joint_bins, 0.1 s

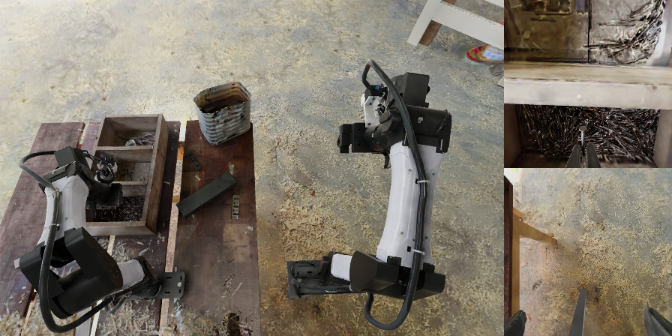R joints -14 78 99 -83 -6 -11, 279 -308 301, 48 0 -88, -2 -100 -1, 92. L joints 28 77 53 -56 5 27, 230 368 90, 20 2 -98, 1 -100 -2, 3. Camera -90 -29 866, 47 -2 -88, -4 -100 0

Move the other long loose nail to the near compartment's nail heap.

128 128 128 128 128 128 255 129 129 125 133 129 128 0
